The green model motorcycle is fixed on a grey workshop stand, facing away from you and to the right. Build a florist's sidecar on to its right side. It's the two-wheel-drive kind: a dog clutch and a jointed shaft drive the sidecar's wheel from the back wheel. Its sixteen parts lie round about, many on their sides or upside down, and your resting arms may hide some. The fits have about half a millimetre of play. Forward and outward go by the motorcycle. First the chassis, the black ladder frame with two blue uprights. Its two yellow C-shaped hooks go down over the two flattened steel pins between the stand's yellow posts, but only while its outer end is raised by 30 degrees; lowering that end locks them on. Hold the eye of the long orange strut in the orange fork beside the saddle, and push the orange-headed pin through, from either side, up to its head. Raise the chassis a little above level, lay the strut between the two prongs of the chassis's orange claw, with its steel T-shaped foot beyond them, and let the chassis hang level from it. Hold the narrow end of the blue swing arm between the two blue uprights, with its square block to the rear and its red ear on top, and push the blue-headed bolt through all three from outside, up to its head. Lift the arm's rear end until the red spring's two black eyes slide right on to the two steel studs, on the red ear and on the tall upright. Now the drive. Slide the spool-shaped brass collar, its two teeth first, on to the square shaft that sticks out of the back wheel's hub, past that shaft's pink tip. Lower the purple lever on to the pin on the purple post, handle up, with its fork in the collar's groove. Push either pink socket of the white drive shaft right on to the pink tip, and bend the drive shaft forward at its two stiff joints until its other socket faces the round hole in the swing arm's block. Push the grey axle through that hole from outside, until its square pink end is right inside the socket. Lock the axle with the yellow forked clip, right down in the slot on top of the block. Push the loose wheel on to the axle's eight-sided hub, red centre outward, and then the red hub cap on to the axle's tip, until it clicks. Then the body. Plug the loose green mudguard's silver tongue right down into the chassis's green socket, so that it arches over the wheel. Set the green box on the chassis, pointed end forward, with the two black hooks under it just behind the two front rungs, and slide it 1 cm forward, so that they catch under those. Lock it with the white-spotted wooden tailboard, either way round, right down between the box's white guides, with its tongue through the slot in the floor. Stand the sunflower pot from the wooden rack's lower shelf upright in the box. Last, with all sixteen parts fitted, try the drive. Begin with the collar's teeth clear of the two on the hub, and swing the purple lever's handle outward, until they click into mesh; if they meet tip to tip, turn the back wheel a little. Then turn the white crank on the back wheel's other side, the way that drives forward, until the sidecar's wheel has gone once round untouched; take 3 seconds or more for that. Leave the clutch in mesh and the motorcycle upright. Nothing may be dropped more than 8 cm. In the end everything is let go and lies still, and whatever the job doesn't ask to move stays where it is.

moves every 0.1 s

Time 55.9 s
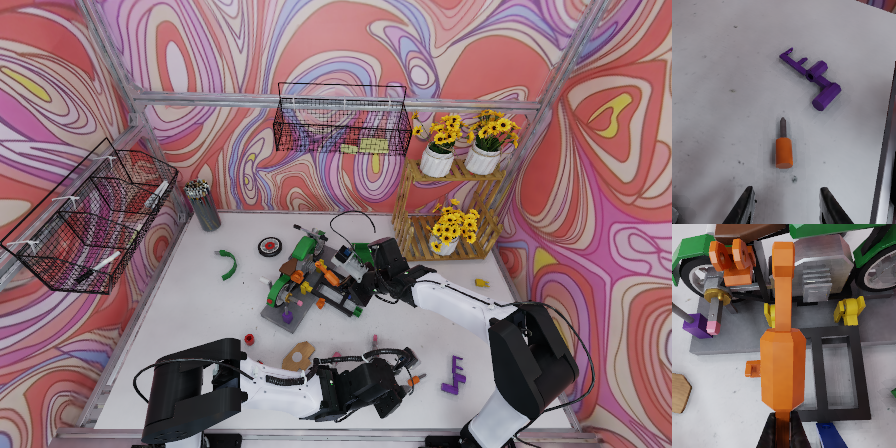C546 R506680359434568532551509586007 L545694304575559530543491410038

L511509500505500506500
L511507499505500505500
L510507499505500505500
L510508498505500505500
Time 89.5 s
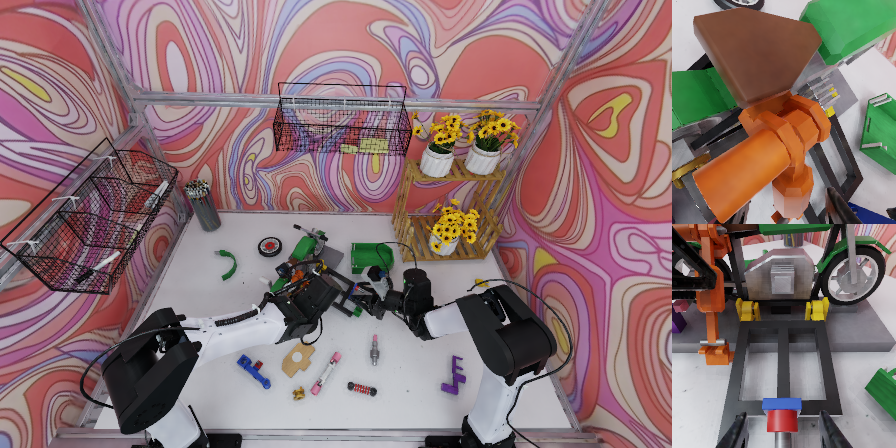C546 R517693364416532545548502588042 L485685360497564577581456539046

R494502504501500500500 L506503505499503498500
R493502503 L504504505499503499500
R491504503501499499500 L503506506
R492504502 L502506505499503500500
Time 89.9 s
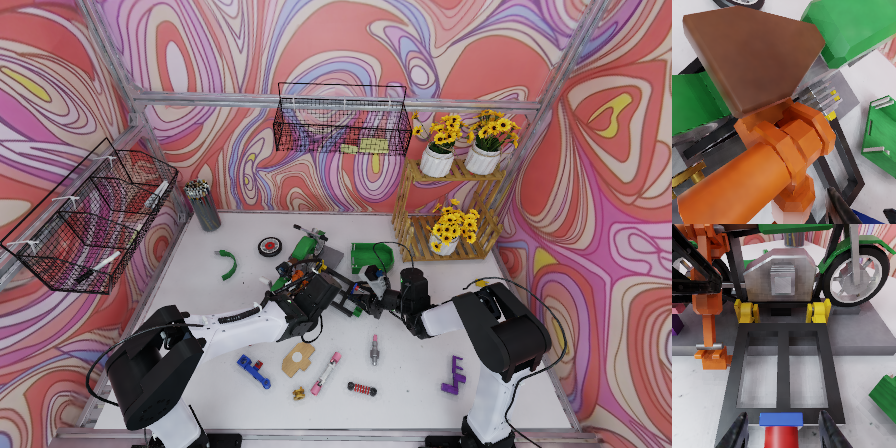C546 R515693365416532544547502588042 L485686362497564577581456539046

R495503502501499500460 L504504503499503500460
R498502501500500500460 L505503501499503499460
R498502500500500500480 L505502501499503499474
R499502500500500499483 L502503500498503500478
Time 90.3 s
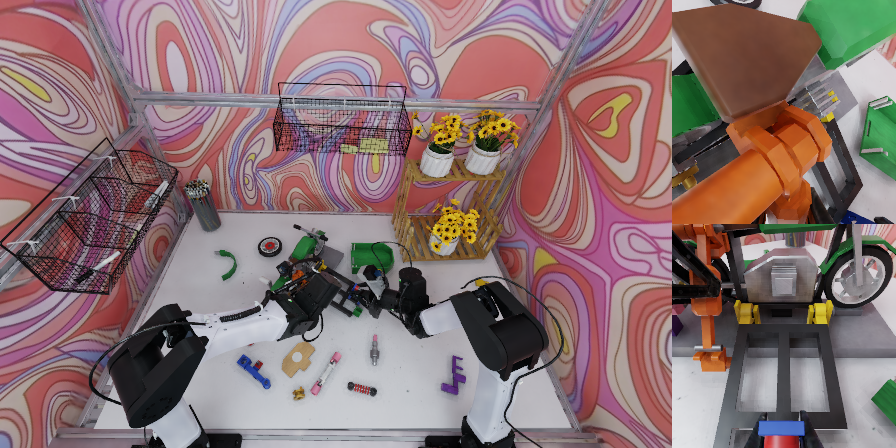C546 R514693365416532544547501588018 L486686363498564577581455539023

R499502500500500499483 L502503499499503500478
R499502500500500500483 L502503499499503500478
R499502500 L502503499
R499502500 L502503499
L502503499
L502503499
L501503500
